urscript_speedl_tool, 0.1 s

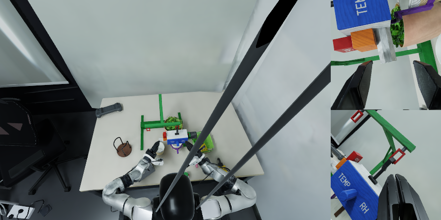R 108 747 366, -63 -29 73, 63 -73 25, 0. L -53 854 408, 49 9 87, -17 99 0, 51. Camera 1023, -1 78 62, 100 1 0

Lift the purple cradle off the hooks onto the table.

speedl(in_tool([0.006, 0.016, -0.012, 0.12, -0.02, -0.31]), a=5) # right
rq_move(255) # right
speedl(in_tool([-0.018, -0.017, 0.014, 0.16, -0.03, -0.30]), a=5) # left
rq_move(99) # left
